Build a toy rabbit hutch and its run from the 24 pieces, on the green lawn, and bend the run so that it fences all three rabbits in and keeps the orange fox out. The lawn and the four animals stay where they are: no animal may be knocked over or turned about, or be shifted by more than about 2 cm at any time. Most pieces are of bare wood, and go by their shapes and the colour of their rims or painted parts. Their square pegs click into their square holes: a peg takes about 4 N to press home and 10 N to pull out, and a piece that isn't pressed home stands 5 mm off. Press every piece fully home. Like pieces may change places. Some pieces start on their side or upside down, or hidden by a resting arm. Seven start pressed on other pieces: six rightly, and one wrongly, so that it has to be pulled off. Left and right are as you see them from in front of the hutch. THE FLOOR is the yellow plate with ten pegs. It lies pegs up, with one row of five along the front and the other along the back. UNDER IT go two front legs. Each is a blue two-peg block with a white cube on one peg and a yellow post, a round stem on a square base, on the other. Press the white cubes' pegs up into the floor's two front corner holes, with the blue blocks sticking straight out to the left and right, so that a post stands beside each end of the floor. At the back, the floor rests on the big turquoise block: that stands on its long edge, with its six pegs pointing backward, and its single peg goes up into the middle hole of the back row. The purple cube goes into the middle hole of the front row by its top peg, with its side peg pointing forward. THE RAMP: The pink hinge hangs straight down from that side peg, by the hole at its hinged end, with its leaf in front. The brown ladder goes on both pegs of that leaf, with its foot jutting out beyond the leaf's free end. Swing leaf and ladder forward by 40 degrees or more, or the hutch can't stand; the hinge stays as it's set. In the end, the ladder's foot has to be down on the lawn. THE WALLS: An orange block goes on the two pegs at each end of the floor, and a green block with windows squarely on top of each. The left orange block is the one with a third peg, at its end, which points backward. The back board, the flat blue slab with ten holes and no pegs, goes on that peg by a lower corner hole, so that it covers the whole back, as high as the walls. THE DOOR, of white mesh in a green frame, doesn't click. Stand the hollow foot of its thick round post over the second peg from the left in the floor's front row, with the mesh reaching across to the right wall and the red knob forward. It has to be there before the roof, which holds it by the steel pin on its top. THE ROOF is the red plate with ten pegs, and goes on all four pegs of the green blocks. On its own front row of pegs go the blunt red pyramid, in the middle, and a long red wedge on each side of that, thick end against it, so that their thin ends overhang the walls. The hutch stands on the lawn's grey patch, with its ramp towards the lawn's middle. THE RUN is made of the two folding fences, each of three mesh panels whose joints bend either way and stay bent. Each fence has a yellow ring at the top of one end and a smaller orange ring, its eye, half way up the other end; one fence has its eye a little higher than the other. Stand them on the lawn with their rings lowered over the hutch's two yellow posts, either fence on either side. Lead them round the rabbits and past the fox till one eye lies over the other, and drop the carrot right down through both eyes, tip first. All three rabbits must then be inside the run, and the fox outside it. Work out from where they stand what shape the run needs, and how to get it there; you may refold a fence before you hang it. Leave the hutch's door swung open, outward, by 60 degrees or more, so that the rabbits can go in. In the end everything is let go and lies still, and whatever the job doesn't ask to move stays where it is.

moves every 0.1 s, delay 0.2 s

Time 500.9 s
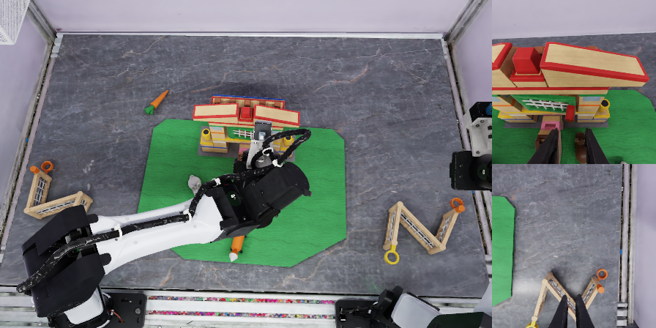C567 R599669316500591540600501498009 L508681333509549587599500490027

L501511509499507500500
L505507507499505499500
L508502504500504498500
L507501502500503498500
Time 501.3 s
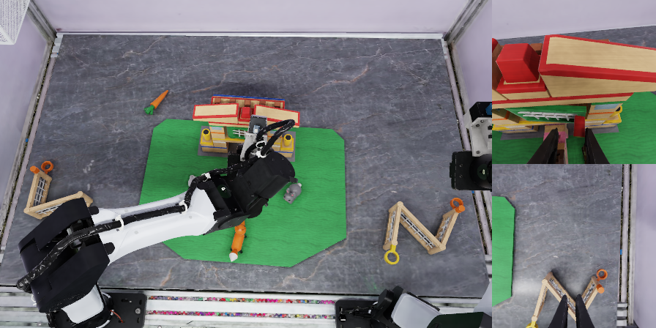C567 R599669316500591541600501498009 L506685338513550585599501484027

L506499501500503498495
L505498500500502498495
L505499500500502498495
L504499500500502498495
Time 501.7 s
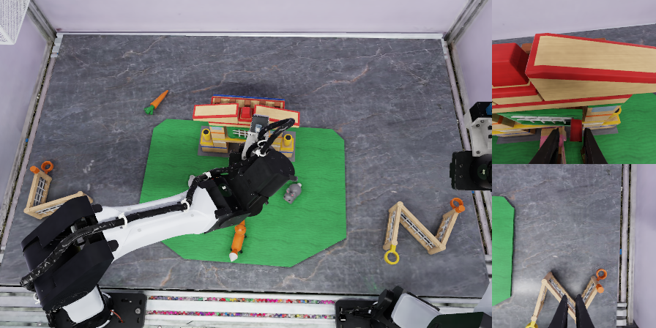C567 R599669316501591540600500498009 L506686338514550585599502483022

L504499500500502498495
L502500499500501499495
L501500499500500499495
L500501499500500500495
